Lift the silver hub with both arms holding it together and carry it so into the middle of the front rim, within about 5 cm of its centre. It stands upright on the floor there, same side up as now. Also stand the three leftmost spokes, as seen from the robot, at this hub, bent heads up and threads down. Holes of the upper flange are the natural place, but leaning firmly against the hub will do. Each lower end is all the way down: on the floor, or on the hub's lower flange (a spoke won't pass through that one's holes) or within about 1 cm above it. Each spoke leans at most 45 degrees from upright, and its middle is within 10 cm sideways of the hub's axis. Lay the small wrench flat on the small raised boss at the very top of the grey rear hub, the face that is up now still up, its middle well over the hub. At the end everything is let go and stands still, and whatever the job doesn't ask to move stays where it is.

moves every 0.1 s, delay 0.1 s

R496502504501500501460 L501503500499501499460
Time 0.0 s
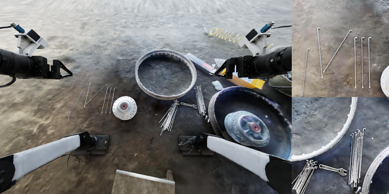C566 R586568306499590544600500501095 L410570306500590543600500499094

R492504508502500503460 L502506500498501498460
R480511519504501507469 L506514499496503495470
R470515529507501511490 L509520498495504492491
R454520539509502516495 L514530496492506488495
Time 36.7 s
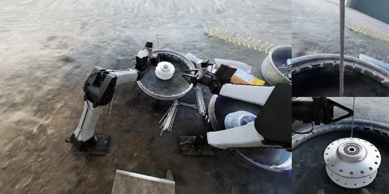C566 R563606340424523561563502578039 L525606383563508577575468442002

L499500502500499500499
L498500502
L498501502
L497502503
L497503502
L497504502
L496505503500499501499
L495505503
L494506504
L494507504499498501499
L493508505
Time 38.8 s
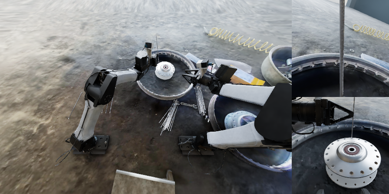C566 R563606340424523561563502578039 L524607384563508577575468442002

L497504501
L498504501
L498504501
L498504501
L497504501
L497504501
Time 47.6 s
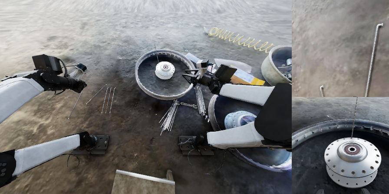C566 R563606340424523561563502578039 L400614318490588546586531460023

L493525448477506501500
L499520465483505499500
L501518476486504498500
L503513483490503498500
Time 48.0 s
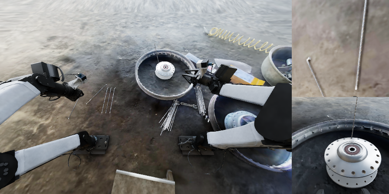C566 R563606340424523561563502578039 L397620307490595530584525452023

L503507486493502499500
L502502488496502500500
L502500489496501500500
L503500489496501500500
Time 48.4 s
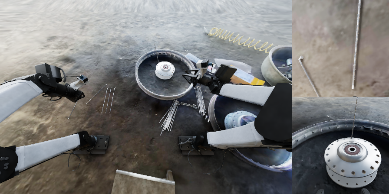C566 R563606340424523561563502578039 L397623306491596526583522449023

L503500489496501499500
L503500491
L502499493
L501498496
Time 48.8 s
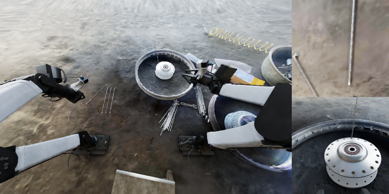C566 R563606340424523561563502578039 L397623303491597523583520448023

L500498498
hold
hold
hold
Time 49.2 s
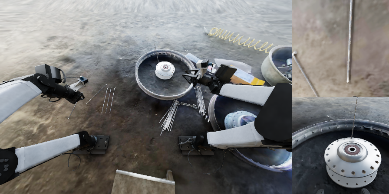C566 R563606340424523561563502578039 L397623303491597523583520448023

hold
L502504504499500500500
L504508507498500499500
L508519514493500497500
L511528521489500496500
L513532529488499495500
L511529532489498496500
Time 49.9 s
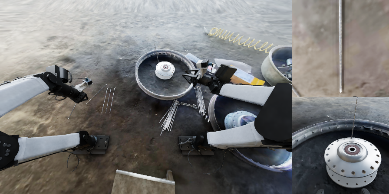C566 R563606340424523561563502578039 L400630304496599512583510445023

L508523527491497497500
L506520521492497498500
L504516513494498498500
L503514507495498499500
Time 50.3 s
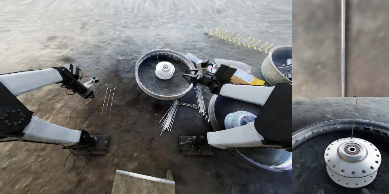C566 R563606340424523561563502578039 L402638311499600502583502444023

L503510504496498499500
L502508504497499499500
L502505505
L502505505
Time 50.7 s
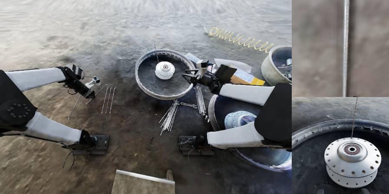C566 R563606340424523561563502578039 L402641312500600499583500445023

L502505504
L502505504
L502505504
L502505504
L502505504
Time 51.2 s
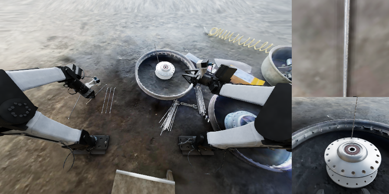C566 R563606340424523561563502578039 L402640312500600498583499445023

L503505503
L503505502
L502505502
L503505502500500500477
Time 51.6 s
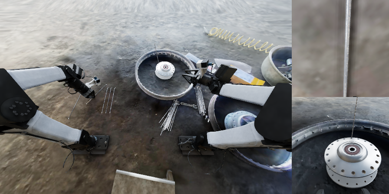C566 R563606340424523561563502578039 L402640312500600497584498446023

L503505502500500500477
L504505500499500499493
L504504498
L504504498
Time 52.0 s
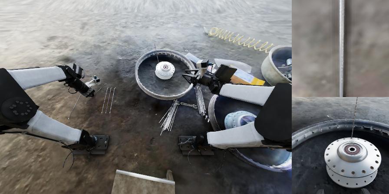C566 R563606340424523561563502578039 L402641313499600498584500446002

L504504498
L504496498502500499499
L504487498505500500499
L505467498512500502499
L504447498519500503499
L502443501521500504499
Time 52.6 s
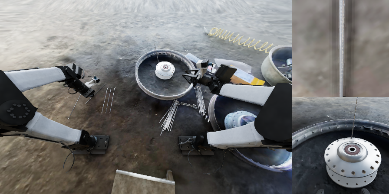C566 R563606340424523561563502578039 L402638312498600502584503446002

L501451502518500503499
L501475498509500502499
L502492494
L502497493
